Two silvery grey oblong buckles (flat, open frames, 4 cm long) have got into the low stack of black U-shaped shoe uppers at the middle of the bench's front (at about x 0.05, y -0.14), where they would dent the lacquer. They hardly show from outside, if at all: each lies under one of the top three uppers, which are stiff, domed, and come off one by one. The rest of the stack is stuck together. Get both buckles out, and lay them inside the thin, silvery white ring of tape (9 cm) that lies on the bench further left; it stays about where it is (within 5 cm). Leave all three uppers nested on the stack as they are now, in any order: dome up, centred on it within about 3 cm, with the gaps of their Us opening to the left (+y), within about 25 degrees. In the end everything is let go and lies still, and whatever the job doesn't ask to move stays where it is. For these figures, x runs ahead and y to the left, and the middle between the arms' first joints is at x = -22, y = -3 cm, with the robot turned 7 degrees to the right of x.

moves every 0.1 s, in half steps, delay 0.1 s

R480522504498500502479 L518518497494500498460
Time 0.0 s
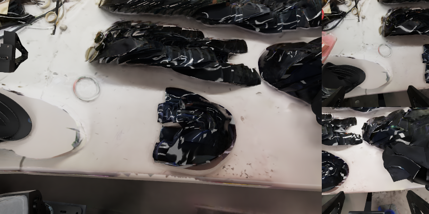C566 R596600301507588547599498489094 L427600323507587549599500485095

R460542507498500504479 L536534495490500497460
R445558509495500510489 L550550492484500495463
R443552509495502516500 L552552492482496495484
R447546512495504518500 L548550492484492495491
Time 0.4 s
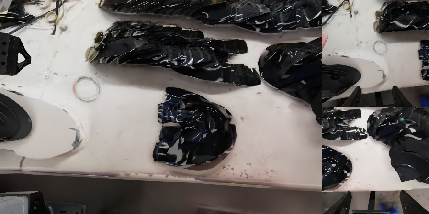C566 R590608301502591542600502491074 L433605322510589544598497482045

R445550515496504522500 L548552494484492495500
R439554513494502525500 L546556494482490495500
R435554515494502527500 L548556494482490495500
R433552515492500527500 L548554494482490495500
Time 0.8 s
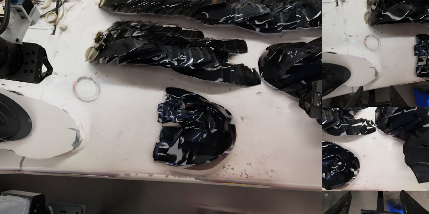C566 R582618302494593537599510490074 L442613321513593535598493482040

R431554518492500529500 L548556494482492495500
R431558518490500529500 L548554494482492495500
R431562516490500529500 L548556494480492498500
R429560516490500529500 L550556492480492496500
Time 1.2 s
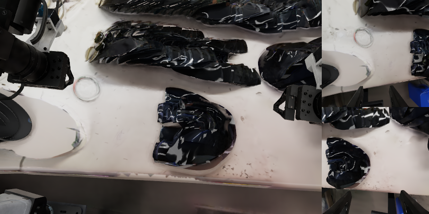C566 R572628304483593531597521490074 L451621320514595527598490483040

R429558516490500529500 L552556492480492496500
R429556518490500529500 L551558490480492496500
R429556518490500529500 L553556490480494496500
R429558516490500531500 L555556487479494494500
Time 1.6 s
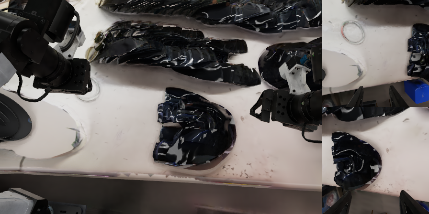C566 R562638305472593525594532488074 L459630319515597518598488485040

R429558516488500531500 L555556487479494494500
R435556513490500529500 L551552486479494494500
R441548515492498527500 L545548486479494494500
R451538510494498523500 L537540487482494495500
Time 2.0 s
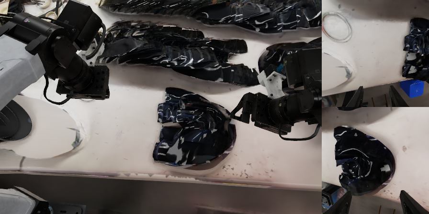C566 R553649307461590519589542485074 L467638318517598510598485487040

R463520509497498518500 L525528488486496497500
R468518505497498514500 L521524486488496497500
R472518502497498510500 L517522485488496499500
R474522500497498508500 L517524485488498499500
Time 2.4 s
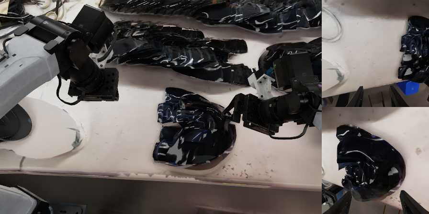C566 R549653309455587518586548485074 L471641318519598506598482489040

R478522496495498508500 L515524483486498499500
R480518496497498508500 L513522483488498499500
R482518497497498508500 L511520483488498501500
R480518496497498506500 L511520483488498501500
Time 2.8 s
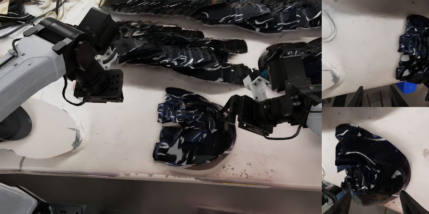C566 R547656309453586518585550485074 L474643318520598504598480490040

R480518496495498506500 L511522483488498501500
R484512495495498506500 L507518485488498501500
R488508495494498504500 L503514486490498501500
R489504493496498504500 L499510486490498501500
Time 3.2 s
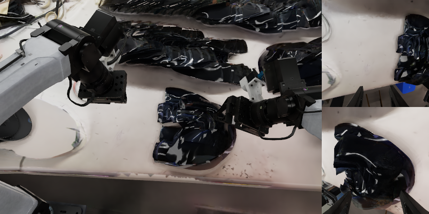C566 R545658310452586517585551484074 L476645318521598503597480490040

R491504491 L499508484492500503500
R491504491 L499508484492500503500
R491504491496498504500 L497508484492500503500
R491502493 L497508486492498503500
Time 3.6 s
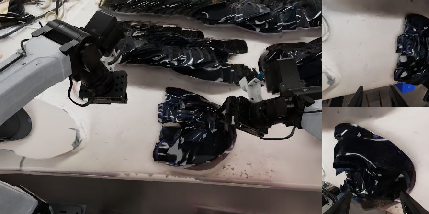C566 R545659310451586517584551484074 L476645318521598503597479490040

R494502495 L495508486492498503500
R498502496 L497506490494500502500
L497504492
hold
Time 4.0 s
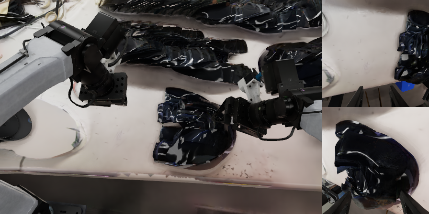C566 R544659309450585516584552485074 L476646317520598500598480492040

hold
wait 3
R500506498496500498500
R500512496494500498500
R500514496492500499500
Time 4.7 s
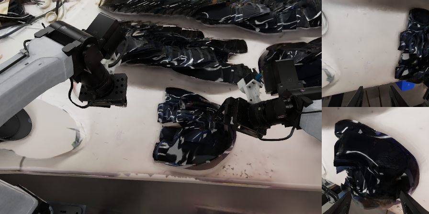C566 R544659309450585515584552484074 L476646316520598499598480492040

R498514496492500499500
R498512496492500499500
R496510498494500498500
R498508498
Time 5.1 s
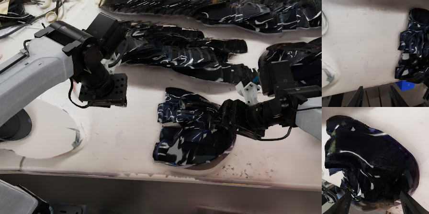C566 R544663308450586511584551482074 L476646316520598499598480492040

R498508500496500498500
R500506500
R500508500496498498500
R500504500
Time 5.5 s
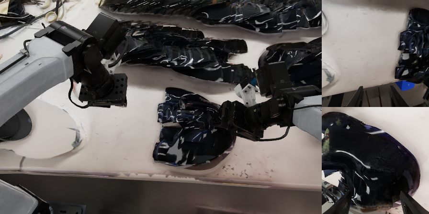C566 R544664307451586509584550480074 L476646316520598499598480492040

R498504502
hold
hold
R498496502
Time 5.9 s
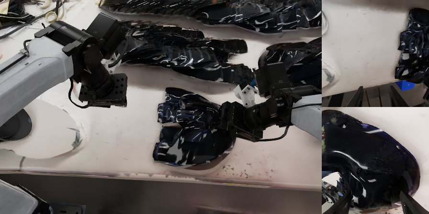C566 R544666307451587508584550480074 L476646316520598499598480492040

R498496504
R500496504
R500496504
R500496504
R500496504
R500496504
R500496504
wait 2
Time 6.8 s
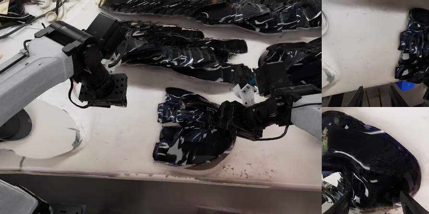C566 R544665308451587508584550481074 L476646316520598499598480492040

hold
R502502498498500500495
R502502498500500500495
R502500500500500500494
R500500500500500500494
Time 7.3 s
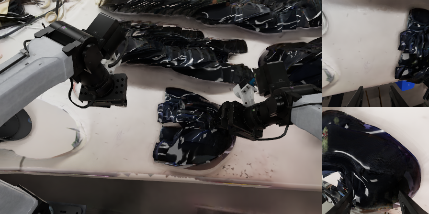C566 R544665307451587508585550481069 L476646316520598499598480492040

R500500500500500500494
R500500500500500500494
R502500500500500500494
R502500500500500500494
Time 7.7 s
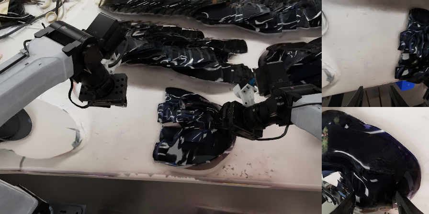C566 R544665307451587508585550481061 L476646316520598499598480492040

R500502500500500500494
R500500500500500500494
R502502500500502498494
R502502500500502498494
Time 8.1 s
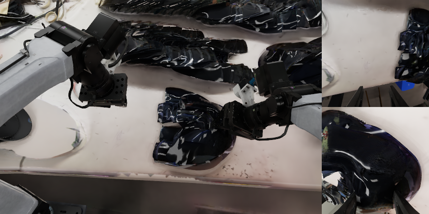C566 R544665307450587508585550481055 L476646316520598499598480491040

R502502500500502498495
R502502500500502498507
R502492500
R502484500
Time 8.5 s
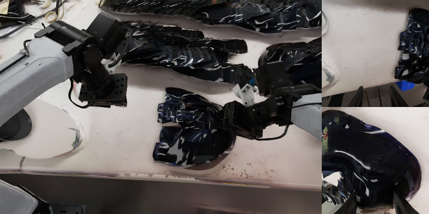C566 R544665307451587508585550481054 L476646316520598499598480491040

R504460500500498498500
R506436502500496498500
R529438508502490498500
R553452510504486498500
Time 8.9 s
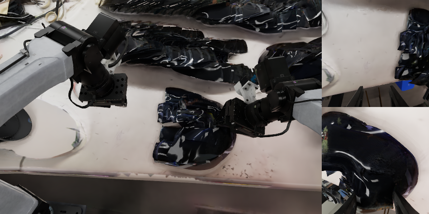C566 R544661308452588506586548481054 L476646316520598499598480491040

R575474506502482496500
R583488503498480496500
R580498501498476496500
R578500500498476496500
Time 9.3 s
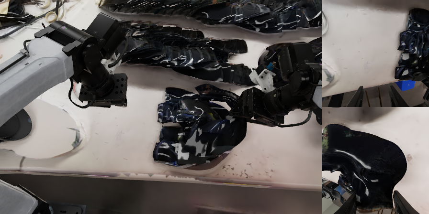C566 R556656312454589507588546487054 L476646316520598499598480491040

R576498500500476496500
R576496502500474496500
R577498504500474496500
R577500504498476496500
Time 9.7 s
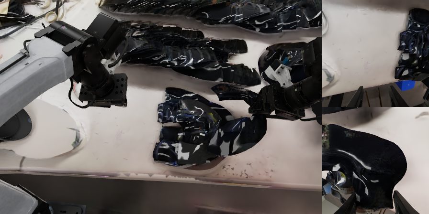C566 R569657315457590503590543495054 L476646316520598499598480491040

R572512500496476496500
R564520497496478498500
R543520490496480500500
R525526488496484500500
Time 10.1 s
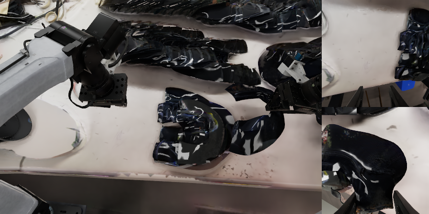C566 R581659318460592499592540503054 L476646316520598499598480491040

R511526491498486500500
R507530493498488500500
R508530495498492502500
R505530494498494502500
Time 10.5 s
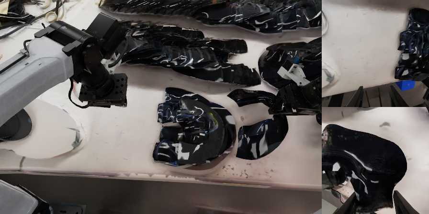C566 R584663317462592496592538509054 L476646316520598499598480491040

R503522492
R501522490
R499522490
R499526488
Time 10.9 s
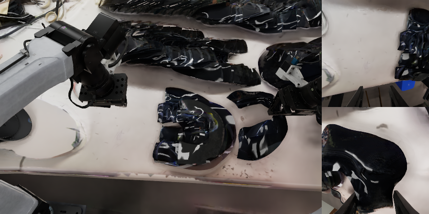C566 R584665318463593496592537511054 L476646316520598499598480491040

R499528488496500504500
R499522488496500504500
R499516488
R499510490496500504500
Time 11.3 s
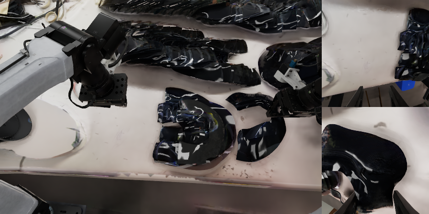C566 R584668318463593496592537511054 L476646316520598499598480491040

R499508488496502504500
R499508486494502504500
R499508486494502504500
R497506488494500504500
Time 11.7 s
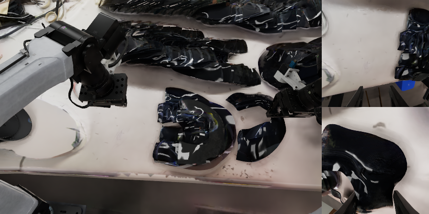C566 R585669317463593496592537511054 L476646316520598499598480491040

R497504492
R495500492
R496498494
R496496496
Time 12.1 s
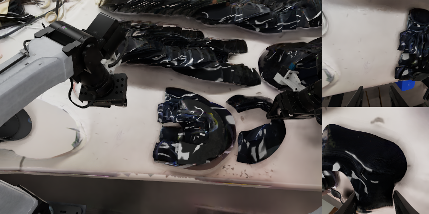C566 R585670316462592495592538511054 L476646316520598499598480491040

R496496498
R496496500
hold
hold
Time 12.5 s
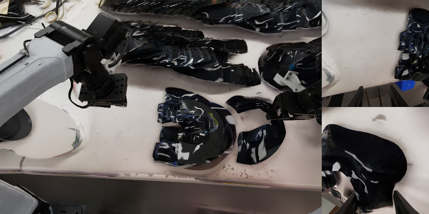C566 R584669316461592494591539510054 L476646316520598499598480491040

hold
hold
R500498502502500500514
R500500502502500500512
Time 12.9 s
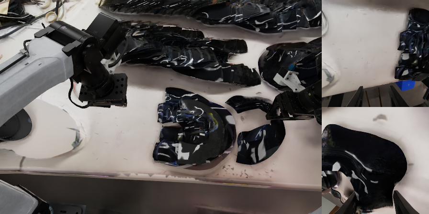C566 R584669316461592494591540510057 L476646316520598499598480491040

R500500502502500500507
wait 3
R504490502
R504482502
R504460502
R504436504
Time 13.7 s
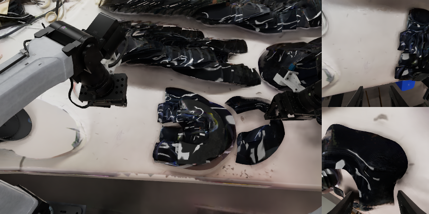C566 R584669316460592493591540510066 L476646316520598499598480491040

R482426505504498496500
R460426501503496494500
R435444493502494494500
R419462495500494494500
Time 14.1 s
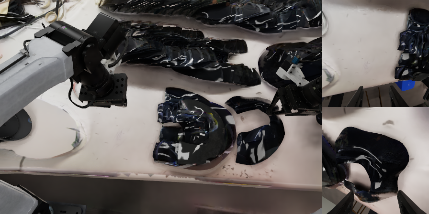C566 R582661316461592494591539512066 L476646316520598499598480491040

R417478495497496492500
R421488494497500492500
R423492494499502492500
R426492498501502492500
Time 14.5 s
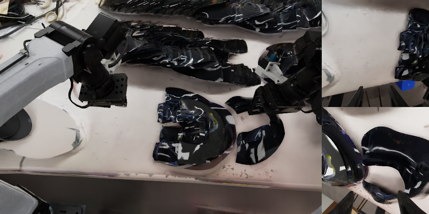C566 R567659315463592490591538516066 L476646316520598499598480491040

R426490502503502490500
R426490504505500490500
R452492506505502492500
R458492507505504492500
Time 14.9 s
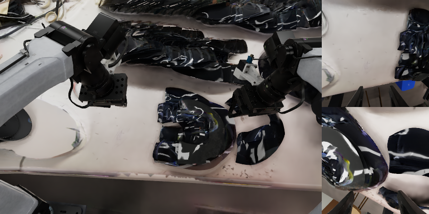C566 R554659314465593487591537519066 L476646316520598499598480491040

R463492509507504491500
R461492509507504491500
R467490509507502493500
R473492510508502495500
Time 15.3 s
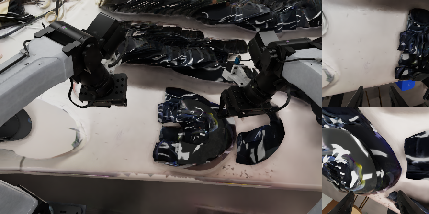C566 R548659313467593487592535519066 L476646316520598499598480491040

R479494514508502495500
R479494514508502495500
R477496512508502495500
R479498514508502495500
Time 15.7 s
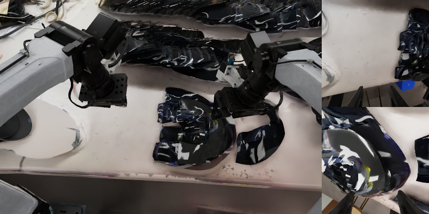C566 R544659313467594487592535519066 L476646316520598499598480491040

R481498514508502495500
R481500514508502495500
R485500513508502495500
R491500513506502496500
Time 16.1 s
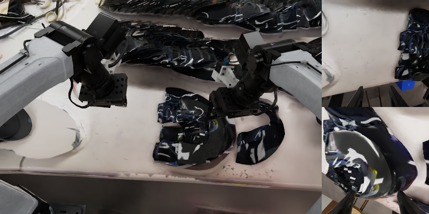C566 R541659313467594488592535519066 L476646316520598499598480491040

R497500512505502494500
R499500510505502494500
R497500510506500496500
R497498510506500496500
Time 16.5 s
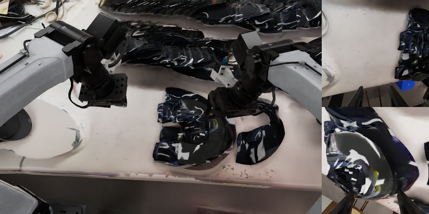C566 R541659313468594488592534519066 L476646316520598499598480491040

R497498510506500496500
R499498510
R501496508
R500496506
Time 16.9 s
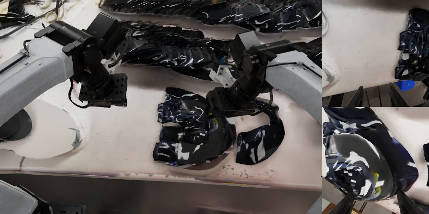C566 R540660314470595489593532519066 L476646316520598499598480491040

R500496504
hold
hold
hold
